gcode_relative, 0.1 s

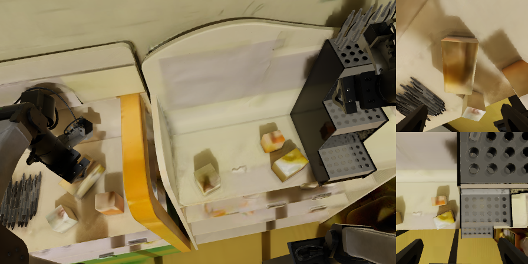R 275 -351 324, 49 0 -87, 2 -100 2, 92. L 298 345 135, 1 9 -100, -62 -78 -8, 92. Camera -7 1 777, 48 -2 -88, -14 -99 -5

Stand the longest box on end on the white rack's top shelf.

T2 G91 G1 X1.1 Y1.0 Z-6.3 A0.1 B0.1 C-0.3 S92.0
